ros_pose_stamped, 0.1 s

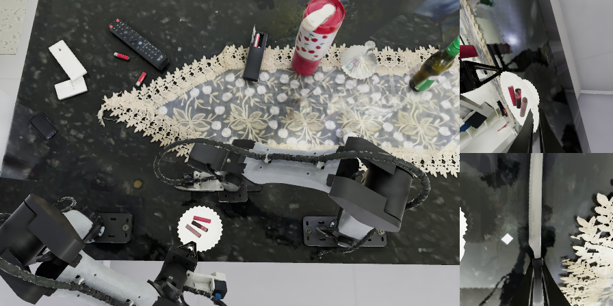R 105 -28 13, 0 8 -100, 100 4 0, 12. L -44 59 31, 63 -28 -73, -65 33 -69, 10. Camera -73 -24 886, 29 0 -96, 1 -100 1
right_pose: {position: {x: 0.1047, y: -0.0277, z: 0.0134}, orientation: {x: -0.693, y: -0.720, z: -0.028, w: 0.029}}
right_gripper: {position: 0.0122}
left_pose: {position: {x: -0.0439, y: 0.0593, z: 0.0306}, orientation: {x: -0.493, y: 0.788, z: -0.306, w: 0.206}}
left_gripper: {position: 0.0096}

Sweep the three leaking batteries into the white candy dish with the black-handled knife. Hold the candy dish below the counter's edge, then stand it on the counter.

right_gripper: {position: 0.0000}
left_pose: {position: {x: -0.0418, y: 0.0512, z: 0.0282}, orientation: {x: -0.495, y: 0.782, z: -0.326, w: 0.194}}
left_gripper: {position: 0.0000}
